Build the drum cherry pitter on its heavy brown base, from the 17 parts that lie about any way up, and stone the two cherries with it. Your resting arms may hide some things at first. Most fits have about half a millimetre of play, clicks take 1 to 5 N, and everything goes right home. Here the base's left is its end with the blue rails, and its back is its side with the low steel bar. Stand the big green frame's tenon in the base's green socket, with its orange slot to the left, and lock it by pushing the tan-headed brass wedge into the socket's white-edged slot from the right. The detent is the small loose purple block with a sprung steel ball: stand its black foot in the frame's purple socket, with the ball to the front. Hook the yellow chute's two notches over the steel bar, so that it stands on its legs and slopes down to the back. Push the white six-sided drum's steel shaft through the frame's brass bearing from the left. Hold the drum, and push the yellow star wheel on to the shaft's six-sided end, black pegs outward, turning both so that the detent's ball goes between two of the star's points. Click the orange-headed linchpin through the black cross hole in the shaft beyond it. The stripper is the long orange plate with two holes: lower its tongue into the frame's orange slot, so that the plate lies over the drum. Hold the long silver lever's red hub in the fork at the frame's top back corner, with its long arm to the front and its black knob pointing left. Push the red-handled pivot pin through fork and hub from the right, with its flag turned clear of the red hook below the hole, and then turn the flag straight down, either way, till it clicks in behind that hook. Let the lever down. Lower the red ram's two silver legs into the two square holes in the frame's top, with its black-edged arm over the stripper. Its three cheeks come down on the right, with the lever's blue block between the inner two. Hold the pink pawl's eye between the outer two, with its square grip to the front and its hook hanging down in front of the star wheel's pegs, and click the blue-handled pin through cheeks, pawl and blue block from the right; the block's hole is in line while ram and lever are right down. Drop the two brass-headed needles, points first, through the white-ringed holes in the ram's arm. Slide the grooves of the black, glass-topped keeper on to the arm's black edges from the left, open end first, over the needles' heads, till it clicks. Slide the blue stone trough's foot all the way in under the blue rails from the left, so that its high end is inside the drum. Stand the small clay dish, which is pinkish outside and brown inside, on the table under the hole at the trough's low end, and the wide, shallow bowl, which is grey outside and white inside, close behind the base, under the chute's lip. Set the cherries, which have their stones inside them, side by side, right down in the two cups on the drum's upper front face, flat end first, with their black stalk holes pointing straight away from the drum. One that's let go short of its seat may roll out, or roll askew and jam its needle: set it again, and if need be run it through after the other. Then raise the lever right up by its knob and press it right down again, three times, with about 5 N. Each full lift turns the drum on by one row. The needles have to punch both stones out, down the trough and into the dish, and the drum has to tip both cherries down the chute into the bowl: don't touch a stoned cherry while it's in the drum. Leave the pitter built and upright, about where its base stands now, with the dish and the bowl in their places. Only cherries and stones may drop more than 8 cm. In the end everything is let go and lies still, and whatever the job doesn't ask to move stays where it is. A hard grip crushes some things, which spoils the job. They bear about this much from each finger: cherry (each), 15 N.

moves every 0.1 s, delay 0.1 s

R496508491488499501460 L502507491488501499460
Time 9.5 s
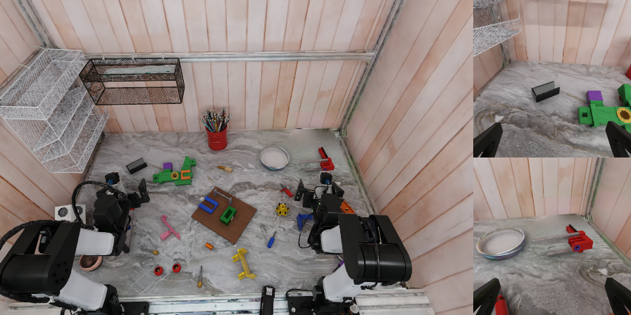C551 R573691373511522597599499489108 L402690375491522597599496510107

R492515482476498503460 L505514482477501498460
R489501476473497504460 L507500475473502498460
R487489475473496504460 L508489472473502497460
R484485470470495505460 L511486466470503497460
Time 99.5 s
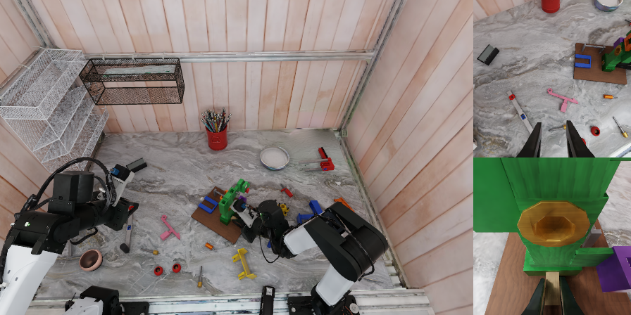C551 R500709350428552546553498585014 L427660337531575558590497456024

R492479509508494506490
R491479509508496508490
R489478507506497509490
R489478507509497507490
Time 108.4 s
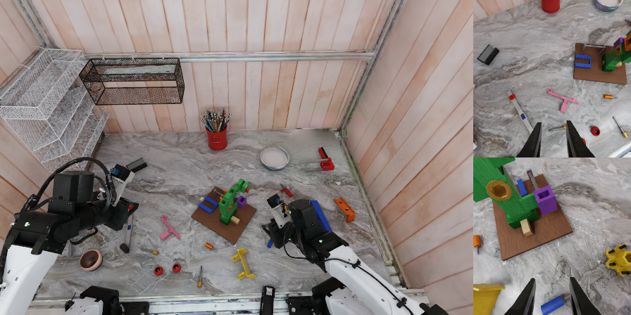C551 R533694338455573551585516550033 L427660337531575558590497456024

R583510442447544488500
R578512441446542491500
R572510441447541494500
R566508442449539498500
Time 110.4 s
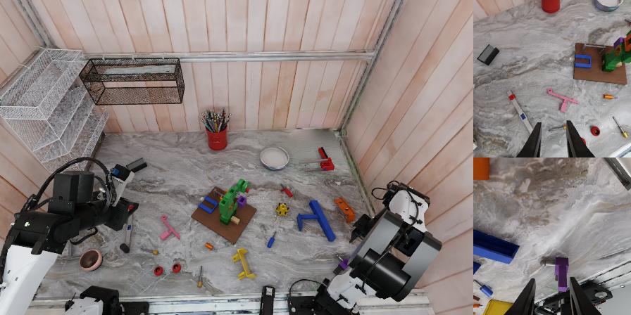C551 R596700320478597493564509423033 L427660337531575558590497456024

R483498469484501508500
R483498469484501508500
R483498469484501508500
R483498468484501508500
R482498468484501508500
R482497470484501508500
R482496471485500508500
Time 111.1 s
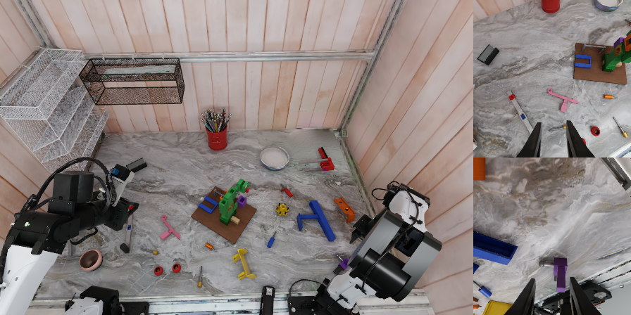C551 R596700320479597492563508423033 L427660337531575558590497456024

R482496472485500508500
R482496472485500508500
R482496472485500508500
R482496472485500508500
R482496472485500508500
R482496474487500508500
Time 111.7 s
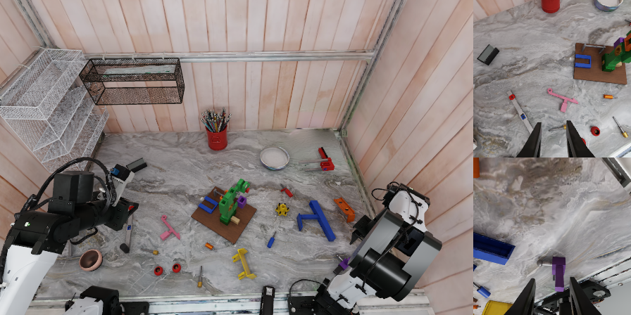C551 R596700318478597489563505423033 L427660337531575558590497456024

R484495478489500507500
R485495480491500507500
R486495482491500506500
R486495482491500506500
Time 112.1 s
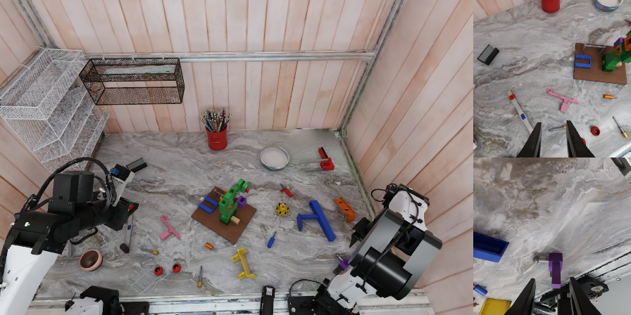C551 R595700317477596487563504422033 L427660337531575558590497456024

R486495482491500506500
R486495482492500507500
R486495483492500507500
R486495483492500507500
R486495483492500507500
R486495483492500507500
R485495483492500507500
R486495483492500507500
R487495484492500506500
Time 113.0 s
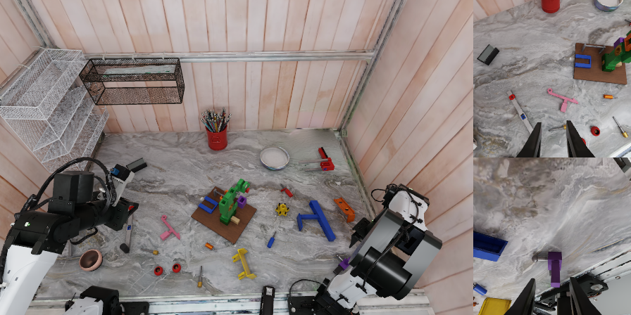C551 R595700316476596485563504422033 L427660337531575558590497456024

R488496486493500506500
R488496486494500505500
R489496487494500505500
R489495487494500505500
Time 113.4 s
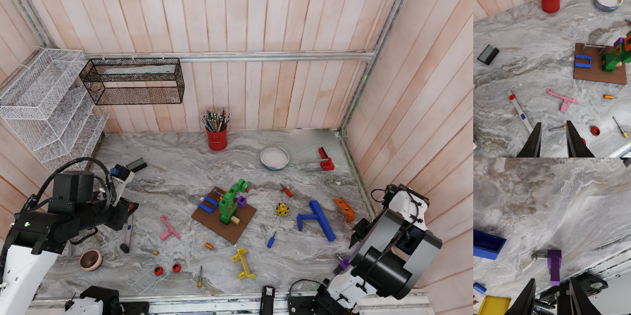C551 R595700316476596485563503422033 L427660337531575558590497456024

R490495488494500505500
R490495488494500505500
R490495488494500505500
R490495488494500505500
R490495488494500505500
R491495489495500504500
R493496491496500503500
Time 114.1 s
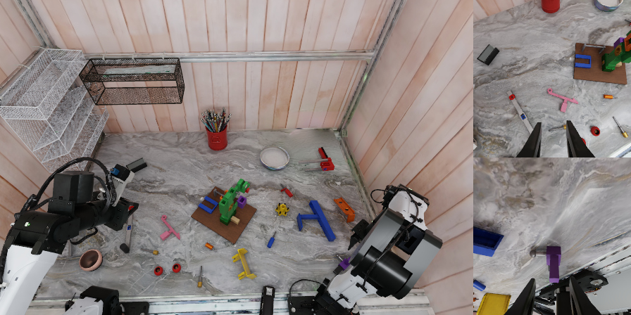C551 R593700314473595482563503422033 L427660337531575558590497456024

R496497494
R497498496
R498498497
R498498498
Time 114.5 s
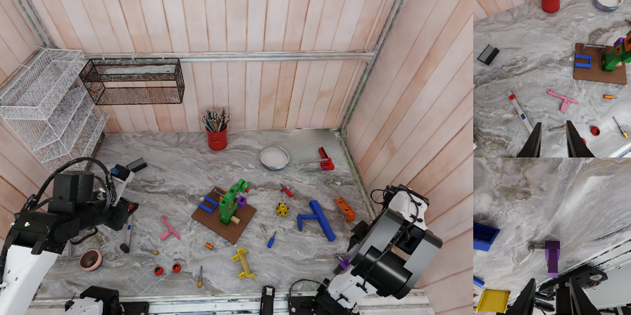C551 R592700313472594480563502422033 L427660337531575558590497456024

R499498498
R499499498
R499498498
R499498498
R499499498
R499499498
R499499498
R499499498
R499499498
R498507498500500499500
R497514498
R497518499501501498500
R499517501502501497500
R501515503503500497500
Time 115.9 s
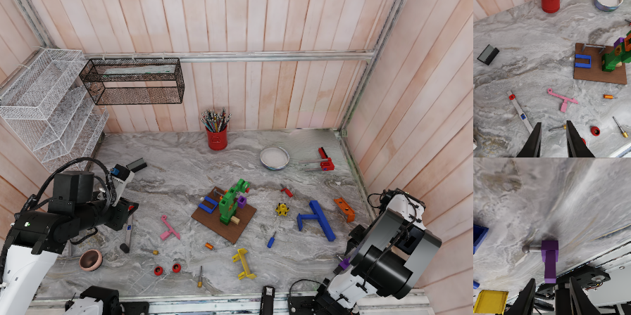C551 R590703311471593478562501421034 L427660337531575558590497456024

R501513504503500497500
R501511504503500497500
R501508504503500497500
R500507503502499498500
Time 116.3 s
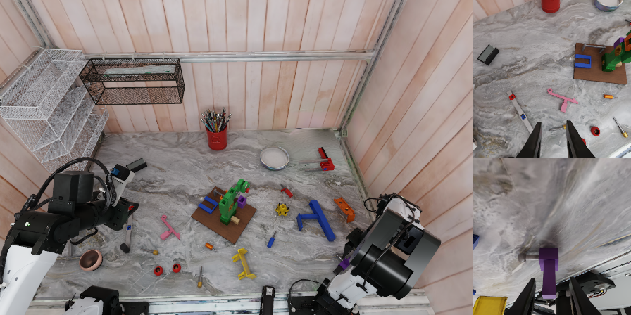C551 R590707310471593479561501421034 L427660337531575558590497456024

R499507502
R498507501501499499500
R498506502
R500504503
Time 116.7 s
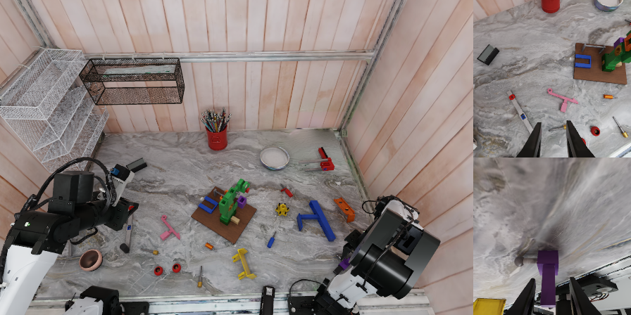C551 R589708309471593478561501421034 L427660337531575558590497456024

R501503504
R501503503
R501502503
R500502503
R501502503
R501502503
R500502503
R500502503
R501502503
R501502503
R501502503
R501502503
R501502503
R500502503
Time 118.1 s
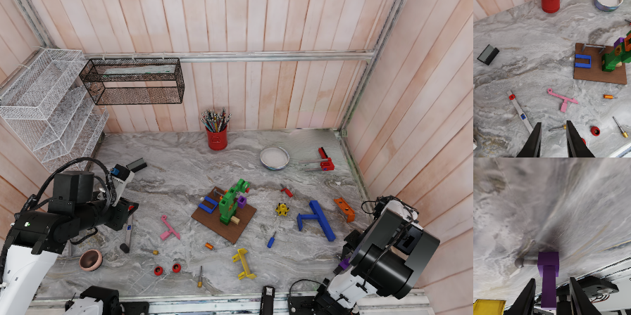C551 R589708310471593479562501421034 L427660337531575558590497456024

R500502502
hold
hold
R500500500500500500466
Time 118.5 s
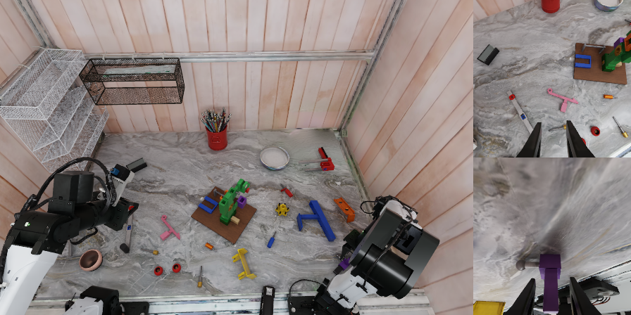C551 R589709310472594479562501422034 L427660337531575558590497456024

R500500500500500500466
R500500500500500500486
R500500500500500500488
R500500500500500500488
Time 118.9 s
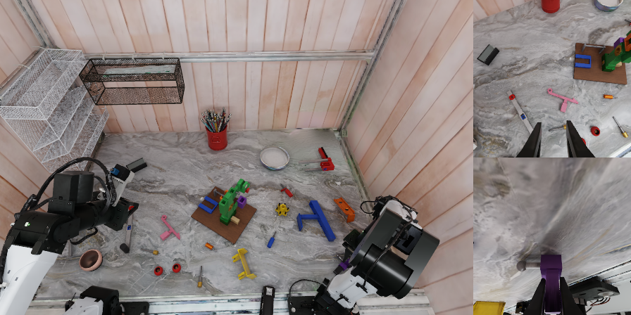C551 R589709310472594479562501422012 L427660337531575558590497456024

R500500500500500500488
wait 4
R497487500501499501490
R495473500501498502490
R496463516510490499490
R497457533520483495490
R492461552531471492490
R486466563538463492490
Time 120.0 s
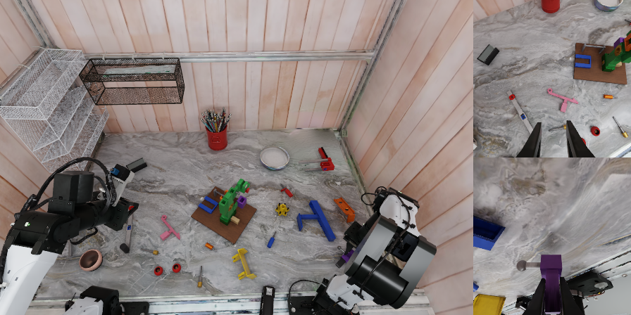C551 R588699318480597489572507431013 L427660337531575558590497456024

R478472567541458492490
R476474570544456492490
R470474569545455492490
R464475566546455492490
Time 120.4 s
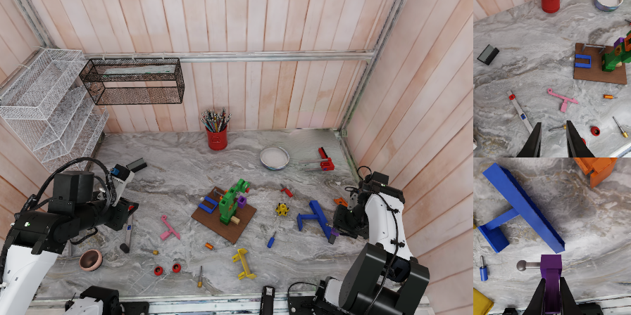C551 R580692335486597519594519473013 L427660337531575558590497456024

R456475561547455492490
R451472559549455492490
R444468552550455493490
R439465548552456493490
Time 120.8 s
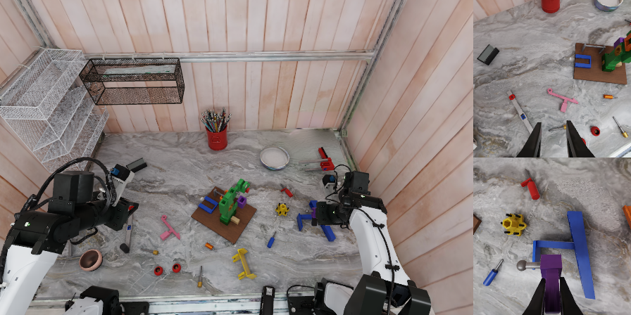C551 R565690347476586545596514523013 L427660337531575558590497456024

R435464538553457495490
R433463530553459496490
R435463522551462497490
R437461516550465499490
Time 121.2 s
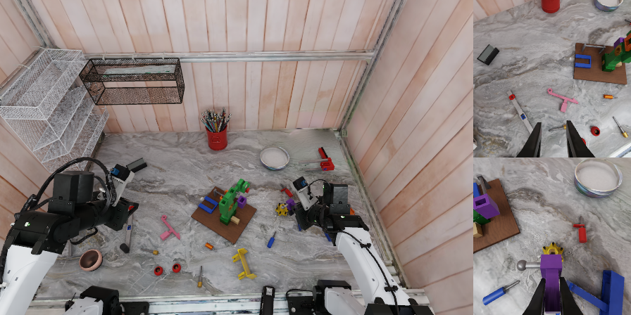C551 R545689351456566561578495562013 L427660337531575558590497456024

R442462510547470500490
R447461505544473502490
R453462502540477503490
R459463500537481504490
